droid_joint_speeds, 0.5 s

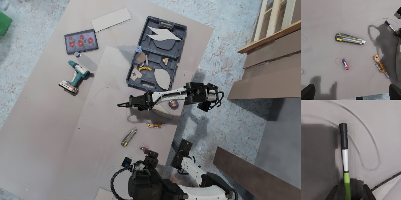R joints 31 132 100 -42 -3 -5, 426 42 19, 22 20 -96, 61 -80 -3, 32. L joints 13 78 99 -83 6 12, 280 278 316, 47 0 -88, -1 -100 0, 94. Camera 337 56 938, 4 -8 -100, -90 -45 0

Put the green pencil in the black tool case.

[0.00, 0.00, -0.01, 0.02, -0.01, 0.00, 0.66, 0.00, 0.00, 0.00, 0.00, 0.00, 0.00, 0.00]
